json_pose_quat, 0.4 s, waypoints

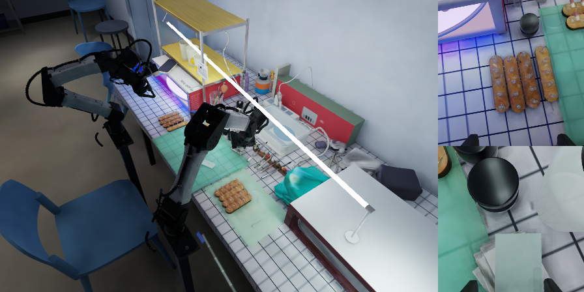R 431 -100 42, 17 50 -85, 92 -38 -4, 48. L 196 281 193, 61 -10 -79, -18 -98 -1, 56. Camera -133 -806 907, 39 60 -70, 84 -55 -1
{"right": {"position": [0.431, -0.100, 0.042], "rotation": [0.170, -0.802, -0.531, -0.216], "gripper": 0.048}, "left": {"position": [0.196, 0.281, 0.193], "rotation": [0.026, 0.942, -0.084, 0.324], "gripper": 0.056}}

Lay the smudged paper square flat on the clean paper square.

{"right": {"position": [0.382, -0.118, 0.088], "rotation": [0.196, -0.715, -0.637, -0.211], "gripper": 0.058}, "left": {"rotation": [0.027, 0.942, -0.084, 0.324]}}
